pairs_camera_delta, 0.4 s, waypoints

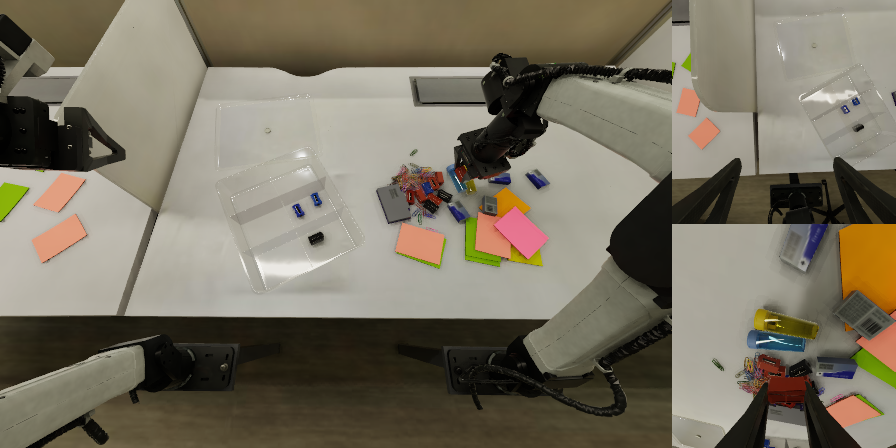R 296 -120 579, -1 30 96, 30 91 -28, 34. L -339 -95 328, 3 -5 100, 100 3 -3, 94. Camera 554, -1 -41 -91

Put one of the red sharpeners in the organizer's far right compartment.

R: position x=-1 y=-3 z=-31 rotation rx=+3.5 ry=+0.0 rz=+0.0 grip=-11 | L: position x=+0 y=+0 z=+0 rotation rx=+0.0 ry=+0.0 rz=+0.1
